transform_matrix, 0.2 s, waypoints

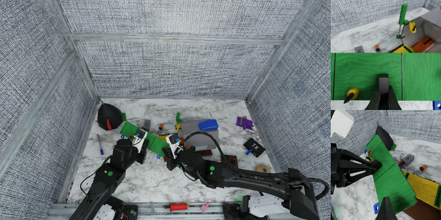R 222 80 223, 65 66 -39, 64 -74 -20, 0. L 260 173 199, 74 -44 -50, -50 -86 1, 12. Camera -92 98 900, 63 -3 -78, -1 -100 3
right matrix: 0.417 0.639 0.647 0.222 0.120 -0.744 0.658 0.080 0.901 -0.197 -0.386 0.223; gripper: 0.000
left matrix: 0.439 -0.504 0.744 0.260 -0.249 -0.864 -0.438 0.173 0.863 0.007 -0.504 0.199; gripper: 0.012

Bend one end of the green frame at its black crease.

right matrix: 0.418 0.636 0.648 0.223 0.119 -0.746 0.655 0.079 0.900 -0.197 -0.388 0.221
left matrix: 0.439 -0.503 0.745 0.261 -0.249 -0.864 -0.437 0.173 0.863 0.006 -0.504 0.199; gripper: 0.000
